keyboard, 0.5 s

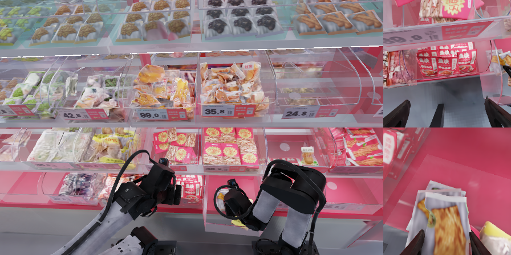R 125 878 470, -16 68 71, 97 -2 24, 50. L -135 687 421, 11 77 63, 99 0 -17, 91. Camera 750, -4 67 74, 100 6 0

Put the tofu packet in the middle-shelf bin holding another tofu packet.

R> d8 r20 s16 k1 e1 l1 x3
